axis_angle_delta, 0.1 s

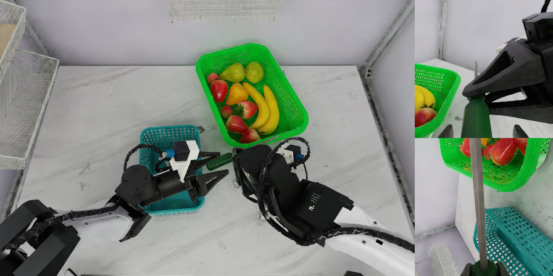R 297 -54 212, 75 31 -59, -54 -23 -81, 20. L 275 -12 207, 36 -93 5, -92 -34 19, 47. Camera 23 18 799, 48 0 -88, 0 -100 1

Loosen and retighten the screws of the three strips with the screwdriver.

right position: 0.0 0.0 0.0; gripper: 0.0
left position: 0.8 -0.6 0.3; rotation: -0.41 -0.18 0.90 1.6; gripper: 4.6
